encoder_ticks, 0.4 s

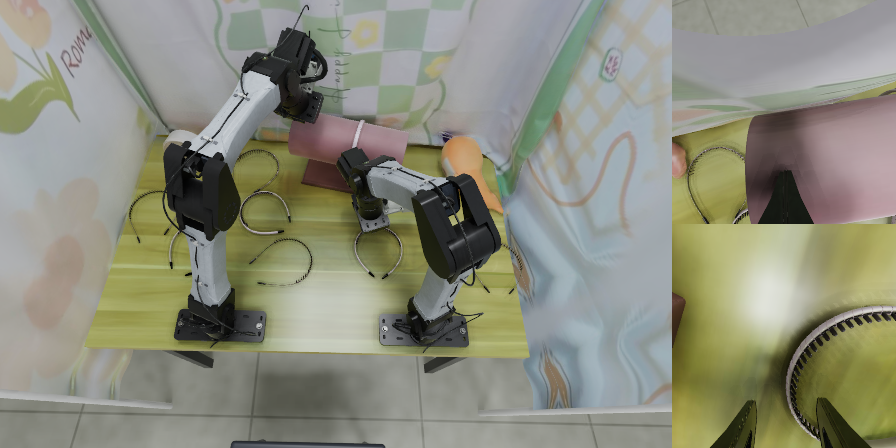R joints 29 97 57 -49 9 102, 262 -115 37, 10 -12 -99, -95 -30 -6, 42. L joints -21 113 113 -59 -1 -1, 457 51 214, 47 -17 -87, -35 -94 0, 0. Camera -185 -21 885, 46 0 -89, 2 -100 2
2379,3148,2696,1495,2153,3203,42,1804,3339,3328,1373,2041,2041,0

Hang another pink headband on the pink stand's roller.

2377,3215,2710,1501,2154,3198,42,1801,3361,3309,1359,2044,2044,0
